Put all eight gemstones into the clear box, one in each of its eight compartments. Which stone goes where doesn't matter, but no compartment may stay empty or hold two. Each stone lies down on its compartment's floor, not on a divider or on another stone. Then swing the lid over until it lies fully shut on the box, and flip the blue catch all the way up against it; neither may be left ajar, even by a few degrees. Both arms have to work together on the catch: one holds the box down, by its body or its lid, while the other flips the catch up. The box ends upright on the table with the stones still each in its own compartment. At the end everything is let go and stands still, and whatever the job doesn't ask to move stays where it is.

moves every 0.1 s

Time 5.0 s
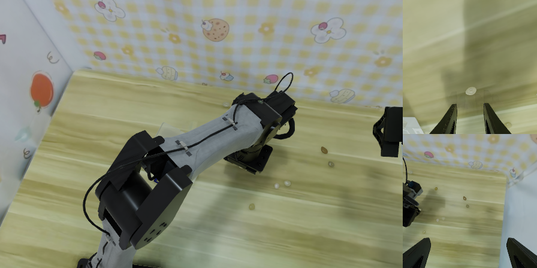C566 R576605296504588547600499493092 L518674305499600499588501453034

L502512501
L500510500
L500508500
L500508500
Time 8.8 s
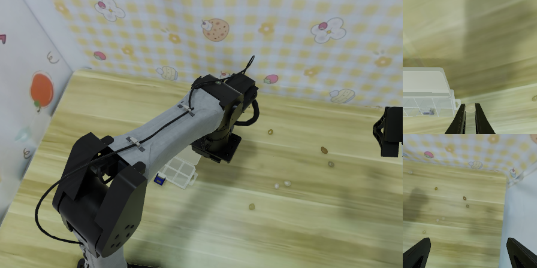C566 R576605296504588547600499493092 L497665307496600495589501455013

L473478514508504496490
L469479514508504496490
L461479515507503496490
L472478514508503496490
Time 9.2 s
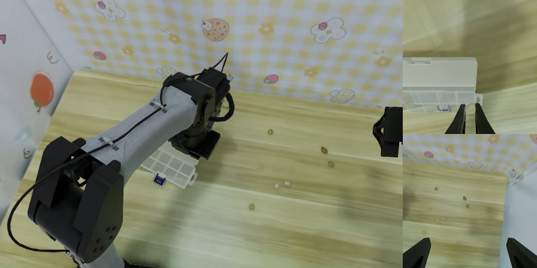C566 R576605296504588547600499493092 L486664309497600495589501455013

L473479514508504496490
L469481514508504496490
L461481515508503496490
L472480513508503496490
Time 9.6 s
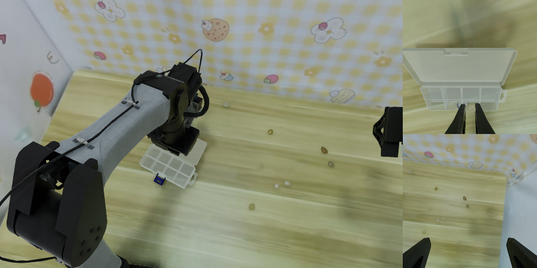C566 R576605296504588547600499493092 L475665312498600497589500455013

L473481512508504497490
L470484513509504497490
L465485514509503497490
L475483511508503497490
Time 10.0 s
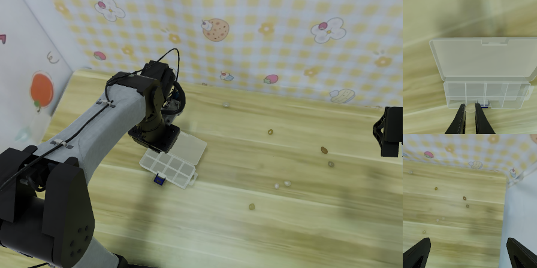C566 R576605296504588547600499493092 L465665314499600498589500455013

L485489510507504498490
L490495509508504498490
L489498508507503498490
L491494506506502498490
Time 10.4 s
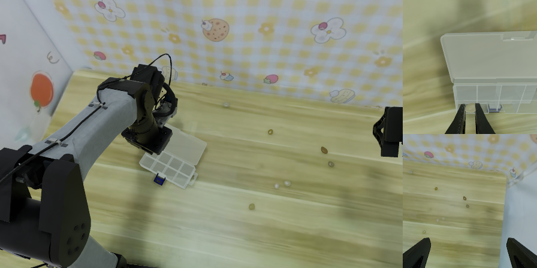C566 R576605296504588547600499493092 L461669315499600500588501453013

L496492507506501498490
L499493508506501498490
L499494507506501498490
L499495507505501498490
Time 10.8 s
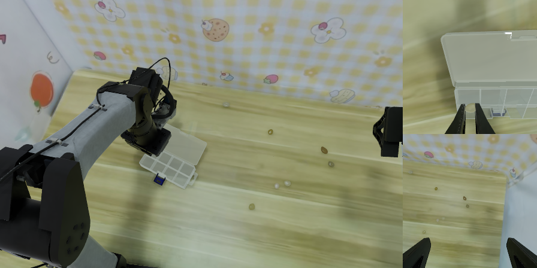C566 R576605296504588547600499493092 L460671315500600501588501453013

L499496506505501499490
L499496507505501499490
L499496506504500499490
L499494507504500499490
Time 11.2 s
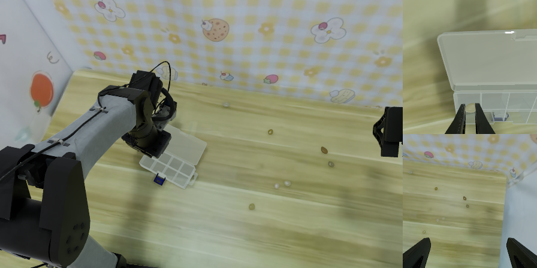C566 R576605296504588547600499493092 L460673315500600502588501452013

L500493507504500499490
L499492506504500499490
L499492506503500499490
L499491507503500499490
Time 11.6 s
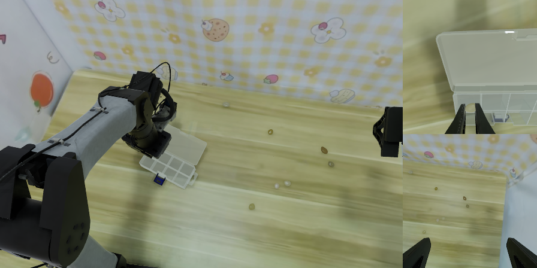C566 R576605296504588547600499493092 L460673315500600502588501452013

L499491507504500499490
L500491507504500499490
L500491507504501499490
L501491506503501499490
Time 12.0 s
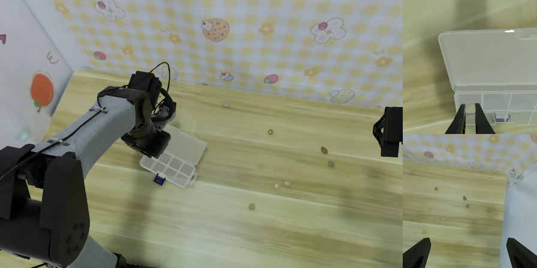C566 R576605296504588547600499493092 L460673315500600502588501452013

L501491506503500499490
L502491506503500499490
L502493505503500499490
L501495503
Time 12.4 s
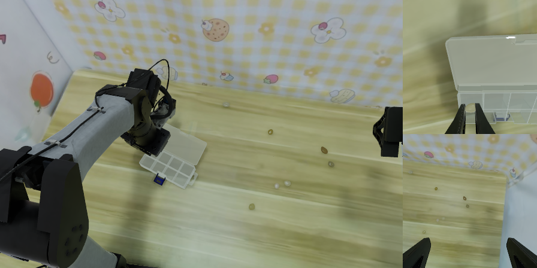C566 R576605296504588547600499493092 L460671316500600505588502452013

L501498501
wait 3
L500503499499500500490
L500507498497500500490
L499510497496500500490
L499514496495500501490
L498517495494500501490
L498520493492500501490
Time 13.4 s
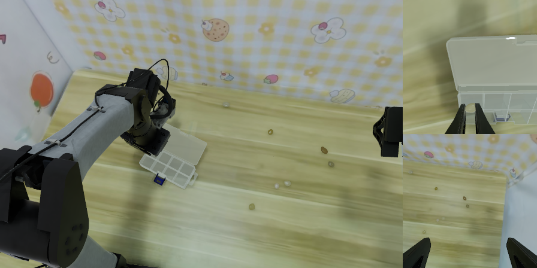C566 R576605296504588547600499493092 L460672316500600504588501452013

L498518494493500501514
L499514495495500501506
L500511496496500501500
L500510496496500501500
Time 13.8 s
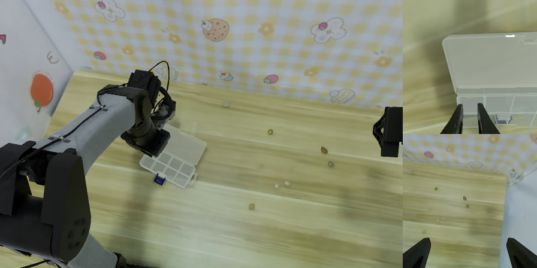C566 R576605296504588547600499493092 L459674316500600502588501452020

L500510496496500501500
L500510496496500501500
L500509496497500501500
L500497500501500500500
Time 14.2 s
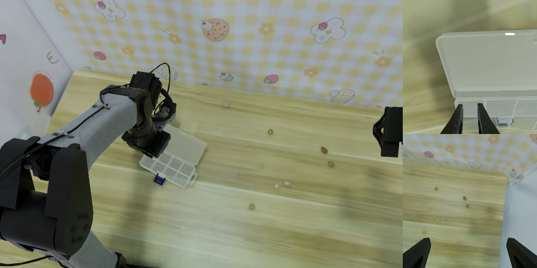C566 R576605296504588547600499493092 L459675315500600499588500452020

L501487503505500499500
L501477505509500498500
L502467507512500497500
L508456512517500496500
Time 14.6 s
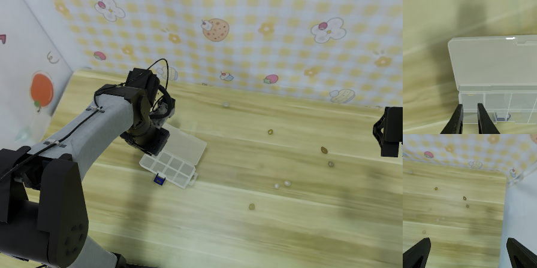C566 R576605296504588547600499493092 L459670317501600506588502452020

L513452515520499495500
L524464520519497494500
L534476524516496494500
L538488523512494494500
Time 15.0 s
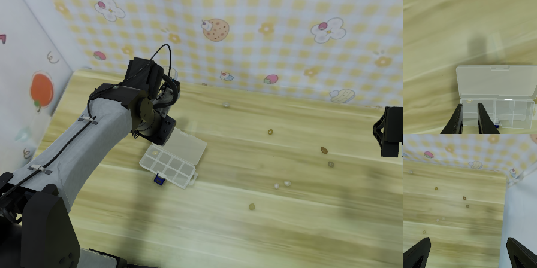C566 R576605296504588547600499493092 L467660324507596526588506454020

L524493514506494496500
L523498514505493497505
L527499518506493496505
L535498523508493496500
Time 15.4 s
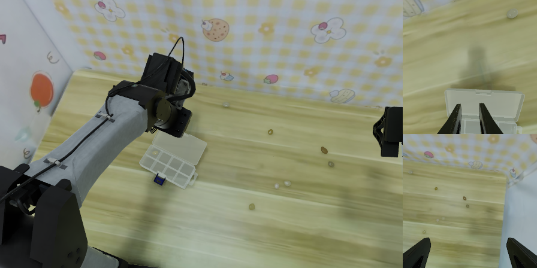C566 R576605296504588547600499493092 L477659330511593534590505457024

L535498524508492496500
L534498524509491496500
L534498524509491496500
L533498524509491496506
